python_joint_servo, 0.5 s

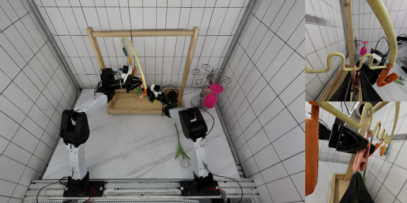R joints 19 131 83 74 -49 1, 494 -1 254, 31 91 28, 86 -40 33, 3. L joints -16 120 101 18 63 2, 489 10 322, 18 -98 1, -98 -18 -2, 18. Camera -134 -53 879, 64 0 -76, -1 -100 0
right.servo_j([0.329, 2.284, 1.452, 1.295, -0.864, 0.014])
right.gripper.move(0.003)
left.servo_j([-0.280, 2.096, 1.761, 0.317, 1.091, 0.042])
left.gripper.move(0.018)

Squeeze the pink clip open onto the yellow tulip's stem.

right.servo_j([0.338, 2.295, 1.455, 1.294, -0.867, 0.024])
right.gripper.move(0.000)
left.servo_j([-0.284, 2.090, 1.753, 0.273, 1.061, 0.093])
left.gripper.move(0.013)
